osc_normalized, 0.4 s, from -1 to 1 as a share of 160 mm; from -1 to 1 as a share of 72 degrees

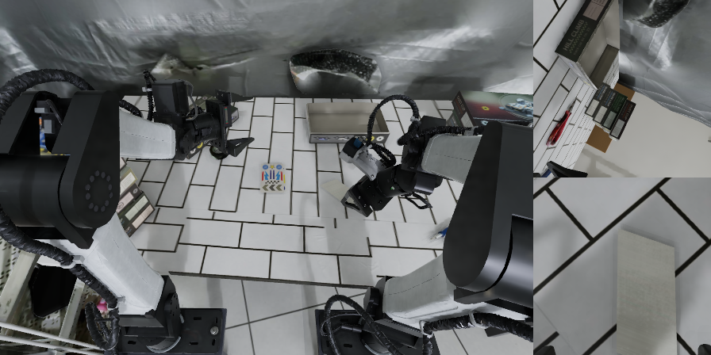R 283 -198 59, 37 38 -84, 70 -71 -1, 78. L 415 53 165, 55 -79 -27, 44 0 90, 94. Camera -83 -4 580, 62 2 -79, 1 -100 -2

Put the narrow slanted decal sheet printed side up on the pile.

[-0.001, -0.002, -0.001, 0.000, 0.000, 0.000, -0.65, 0.000, 0.000, 0.000, 0.000, 0.000, 0.000, -0.99]
